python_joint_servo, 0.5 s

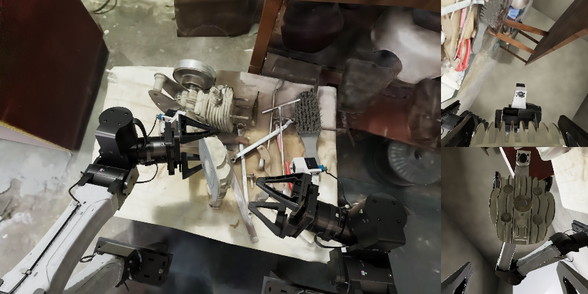R joints 7 54 34 4 -75 95, 209 -41 270, 14 99 -7, -35 -2 -94, 95. L joints 1 73 36 13 71 -92, 296 76 218, 31 -94 -13, 43 1 91, 94. Camera 146 17 751, 28 6 -96, 21 -98 0
right.servo_j([0.119, 0.949, 0.598, 0.072, -1.303, 1.653])
right.gripper.move(0.095)
left.servo_j([0.017, 1.274, 0.633, 0.225, 1.238, -1.601])
left.gripper.move(0.094)

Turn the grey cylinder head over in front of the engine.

right.servo_j([0.292, 0.939, 0.555, 0.212, -1.149, 1.806])
left.servo_j([0.016, 1.272, 0.645, 0.234, 1.251, -1.594])
left.gripper.move(0.053)
